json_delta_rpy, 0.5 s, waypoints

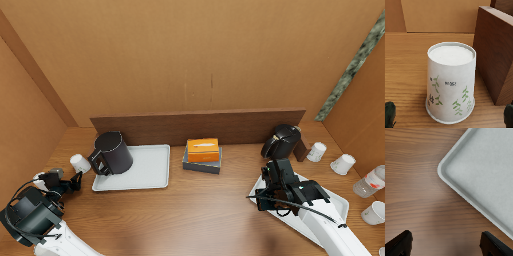R 220 -228 152, 32 0 -95, 1 -100 1, 54. L 406 600 61, 98 -8 -19, -7 -100 3, 87. Camera -43 31 820, 69 0 -73, -2 -100 -2

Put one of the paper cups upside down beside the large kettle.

{"right": {"position": {"x": 0.1, "y": 0.0, "z": 0.1}, "grip": 0.61}, "left": {"position": {"x": 14.7, "y": -0.1, "z": 0.5}, "rotation": {"roll": 0.3, "pitch": -0.2, "yaw": 0.2}, "grip": 1.00}}
